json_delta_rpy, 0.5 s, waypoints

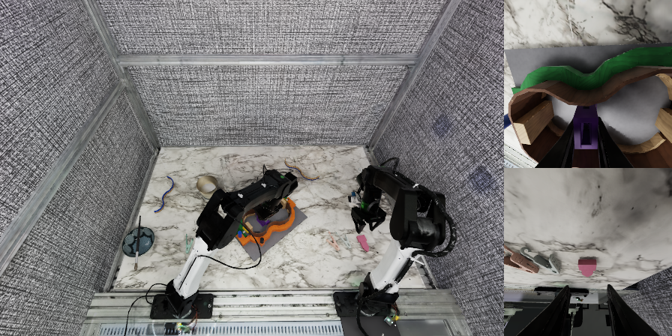R 242 -364 62, -39 -6 -92, 17 -99 0, 49. L 308 26 50, 5 19 -98, 61 -79 -13, 26. Camera -127 75 880, 64 -1 -77, -1 -100 0

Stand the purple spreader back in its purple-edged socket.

{"right": {"position": {"x": -0.2, "y": 0.0, "z": -0.1}, "grip": 0.55}, "left": {"position": {"x": -2.1, "y": 1.0, "z": -4.7}, "rotation": {"roll": -1.9, "pitch": -7.5, "yaw": 0.3}, "grip": 0.00}}
